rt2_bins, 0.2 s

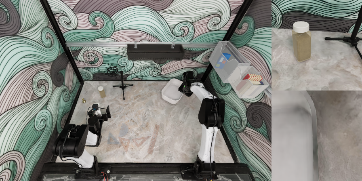R 543 -335 92, 46 -20 -87, -62 -77 -15, 47. L 366 302 122, 99 4 -13, 5 -100 7, 94. Camera -121 54 884, 65 1 -76, 1 -100 0

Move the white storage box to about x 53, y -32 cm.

0 131 126 124 128 127 130 145 128 128 128 128 128 128 0
